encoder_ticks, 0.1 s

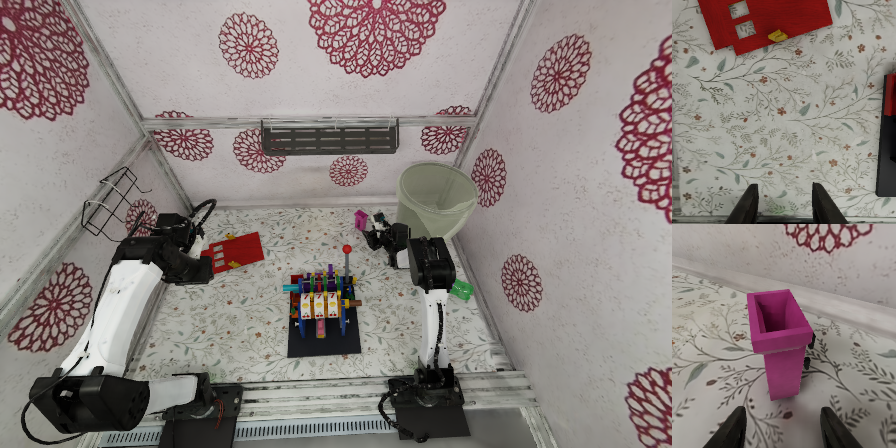R joints 0 137 71 44 -28 -10, 575 -219 39, 82 48 -31, 51 -86 0, 51. L joints 0 76 79 -76 1 -1, 267 302 234, 31 -1 -95, 0 -100 1, 34. Camera -116 -46 884, 65 -3 -76, -4 -100 0
2051,3606,2858,2546,1730,1937,51,2045,2914,2950,1186,2056,2041,34

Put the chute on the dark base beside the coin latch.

2069,3646,2915,2533,1751,1946,51,2045,2914,2950,1186,2056,2041,33
